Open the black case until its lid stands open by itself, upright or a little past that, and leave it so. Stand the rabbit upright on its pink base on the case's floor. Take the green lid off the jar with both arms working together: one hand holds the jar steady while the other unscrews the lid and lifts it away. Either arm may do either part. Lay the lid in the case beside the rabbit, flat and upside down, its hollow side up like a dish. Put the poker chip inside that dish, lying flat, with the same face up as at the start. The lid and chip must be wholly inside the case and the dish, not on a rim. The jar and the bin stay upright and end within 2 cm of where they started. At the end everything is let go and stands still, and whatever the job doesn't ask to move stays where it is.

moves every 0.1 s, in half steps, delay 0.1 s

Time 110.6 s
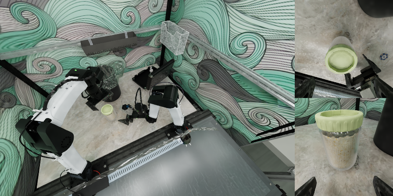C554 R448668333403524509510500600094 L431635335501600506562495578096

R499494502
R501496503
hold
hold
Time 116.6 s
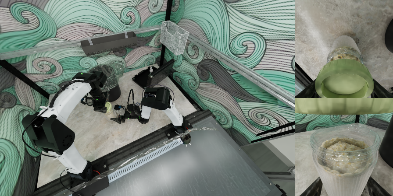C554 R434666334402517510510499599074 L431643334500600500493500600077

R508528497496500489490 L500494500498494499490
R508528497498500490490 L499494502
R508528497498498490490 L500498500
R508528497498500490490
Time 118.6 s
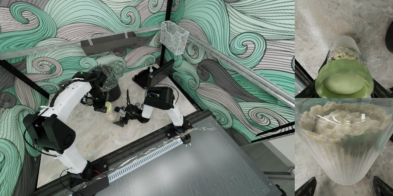C554 R438675332407536509511503599095 L432642334502600499491501600077

R529408500510498531500 L535464492529514480490
R542410495509498528500 L536474488529514480490
R543404498508498530500 L537482495530516478490
R540386494509498537500 L540488499530516478490
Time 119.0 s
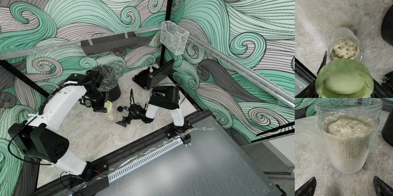C554 R445670330407535508510503599095 L435638332510599509494491599077

R541378488509496542500 L539488501530518478490
R540372481509496544500 L539484501531518481490
R535366477508494545500 L538480500531518481490
R533362471507494547500 L538480498531518481490
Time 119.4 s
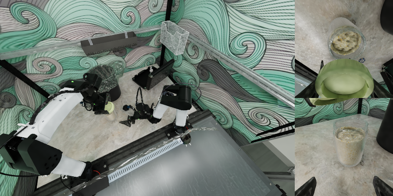C554 R454661328404527508509502600095 L439638330519596518498482598077

R535366468506494549500 L537482497531520481490
R536370464506492549500 L537482495531520481490
R538374465505494546500 L537480495532520479490
R540370466505494546500 L538478493532522479490
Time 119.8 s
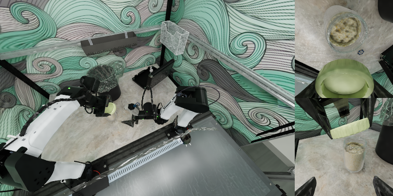C554 R460648323401514505505502600095 L443637328529592526503472596077

R543370465504494548500 L538476493532522479490
R546382466502496543500 L538474493531522481490
R549396470502496538500 L536474493531524481490
R551398471500498538500 L537470491531524481490
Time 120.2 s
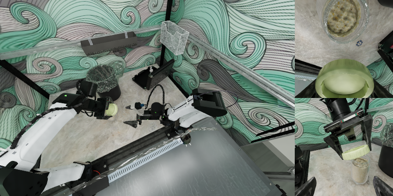C554 R466633316400496500499501600095 L447636325539586532507462592077

R550398472501498536500 L536468488531526481490
R548404472500498533500 L535466487531526481490
R549406474500498533500 L535464487529526480490
R548410476498498532500 L534462485527528479490
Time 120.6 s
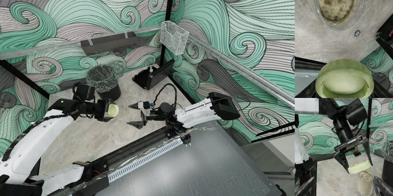C554 R474619310402481495495500600095 L450633322549580536513453588077

R548412476499500530500 L534460485527528479490
R532414479499500530500 L536450479527532475490
R519410482499500530500 L535440477528534473490
R509422495501504527500 L535436477528534473490
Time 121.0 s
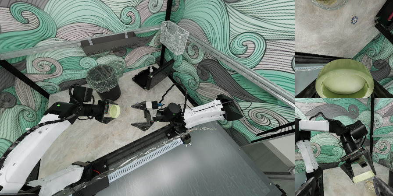C554 R480609304405470491491501600095 L454628319560572535518446582077

R508430502500506524500 L535436477528534473490
R513434506502506525500 L533434476525532474490
R515436507502506525500 L531430475525532474490
R515436507502504525500 L533428476528530473490
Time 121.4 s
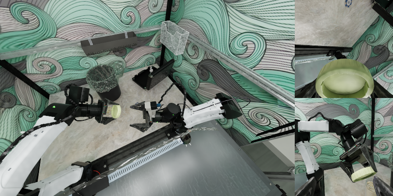C554 R478609303405471491490501600095 L458622316572563530522438576077

R515436507503504523500 L534428474530530472490
R515442505501504522500 L535432472530530472490
R514454504501504518500 L534432474532530473490
R512470503500502513500 L536436475532530473490
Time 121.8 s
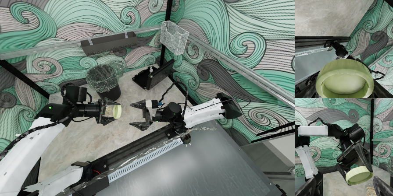C554 R479604304406466492492500600095 L462616313581553525523432569077

R508480502500500509500 L536438475532530473490
R504488500 L535438472534530474490
R503496499 L536440470535530472490
L534444469532530473490
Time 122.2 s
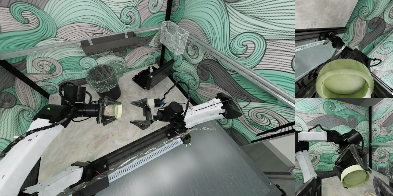C554 R480601304408461493493500600095 L466610310588542520522424561077

R499504497 L531450470529528476490
R499504497 L528458473527524479490
R498506499 L521468479523518484490
R498506499 L516470479523516484490
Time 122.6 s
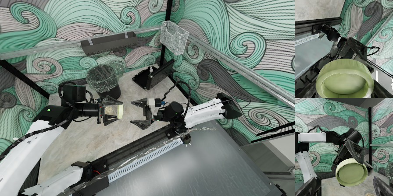C554 R480600304408460493493500600095 L470605307593533514521418553077

R498506499 L516470481520516485490
R498506499 L516470479520516485490
R498506499 L516468479520516485490
R498506499 L516470479520516485490
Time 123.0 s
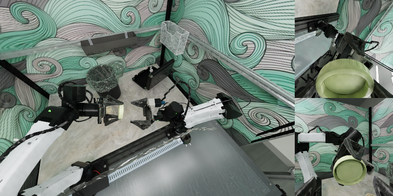C554 R480600304409460493492500600095 L471603306595528512519415549077

R498504499 L513474482517514488490
R498504499 L510480483514512489490
R498504499 L507482485513508491490
R497506501 L506484487512508492490
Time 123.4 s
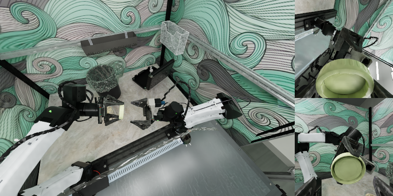C554 R480600304409460493492500600095 L472601305596525509518413546077

R497504501 L506486487512508492490
R498504499 L506486487512508492490
R497504501 L505488489511506494490
L503490493509504495490
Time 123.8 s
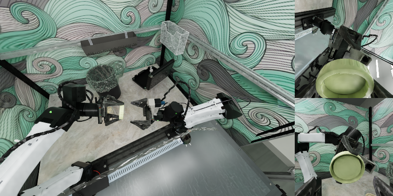C554 R480600304408461493492500600095 L473600304597523508517412544077

L502494496505502498490
hold
hold
hold
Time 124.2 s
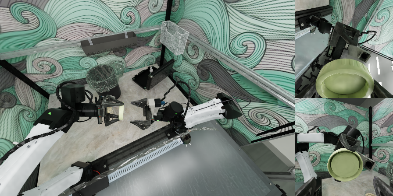C554 R480600304408461493492499600095 L473599304598521507516410540077

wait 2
R476486500
R453474498
R442468497
R448466498
R474468499499502511500
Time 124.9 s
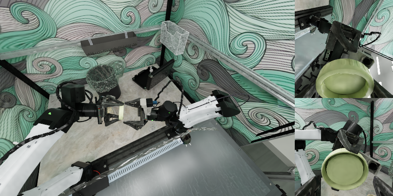C554 R472601303406466493492500600095 L473599304598521507516410540077

R489462499498502514500
R502466501499502513460
R507472499499500511460
R507474499499500511460 L499502502500500500519
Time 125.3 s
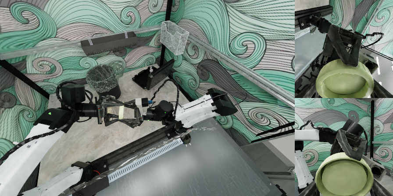C554 R468600303407465493492499600078 L473599304598521507517410541077

R507474499499500511460 L499502502499500502519
R507476499499500511460 L499502502499500502517
R507476499500500509490
R505480498498500508490 L501498503
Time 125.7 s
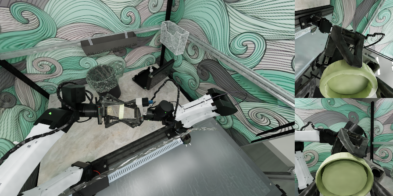C554 R469599303407464493492499600078 L473600303597522507517411542094

R504484500 L501496503
R516492512500502500490 L476492504504498502500
R529500527500506496490 L450490503
R523512550497510483490 L433492507507492508500
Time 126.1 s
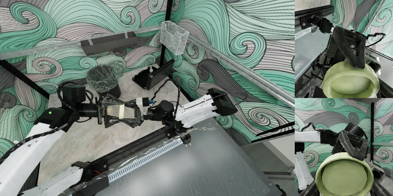C554 R469598304407464493492499600078 L472599304597522507518410540094

R509526572495514473490 L428502504507490514500
R488552583491514458490 L441512495505492518500
R472574580487510448490 L448512494508492521500
R476582577482508443490 L452518495509490524500
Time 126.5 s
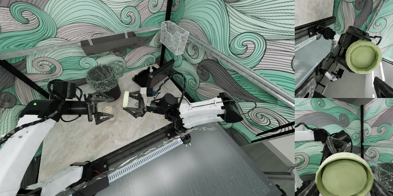C554 R472595317406467504504501600078 L461599307595528515521410538094

R483580576479506444490 L451518497510490527500
R490576575477506445490 L450520499509490528500
R494576574476508447490 L449520501509490528500
R494582574474508446490 L447522500508490530500
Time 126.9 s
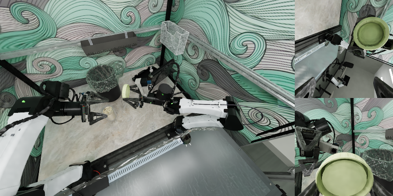C554 R471599331402487514513506599078 L453601308590538522530411534094

R496586575472508445490 L448522498508490530500
R499584574472506445490 L448520498507490532500
R501578573474506446490 L446520497507490532500
R502574572475504449490 L444520498509490533500
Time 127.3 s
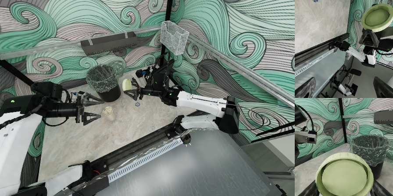C554 R470605346403509523524512596078 L446604309582549529540414532094

R500574571477502450490 L443520500509490533500
R502574567478502452490 L444518498510492531500
R503572565480500453490 L445516499510490531500
R503568565481500456490 L445514501512490532500
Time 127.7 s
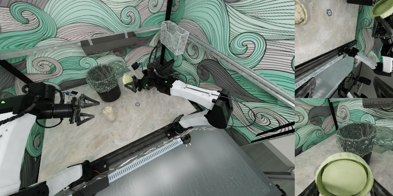C554 R469610361408530527532515593078 L437607310572560535551420531094

R505566566481500456490 L445514501512490532500
R505566566481500456490 L443512504514488531500
R507566565479500455490 L443512509514488531500
R507564565478502457490 L444514512516488532500
